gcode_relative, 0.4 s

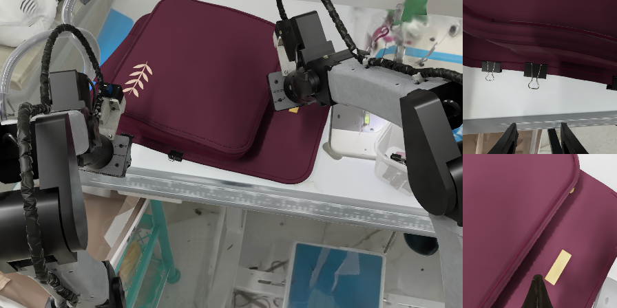R 470 47 64, 55 27 -79, 43 -90 0, 0. L 291 323 31, 46 -4 -89, -4 -100 2, 45. Camera -211 28 821, 57 10 -82, 17 -99 0

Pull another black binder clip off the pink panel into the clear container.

T1 G91 G1 X-2.3 Y-1.8 Z0.1
T2 G91 G1 X-0.6 Y-0.3 Z-0.9 A-0.3 B0.0 C0.0 S44.9
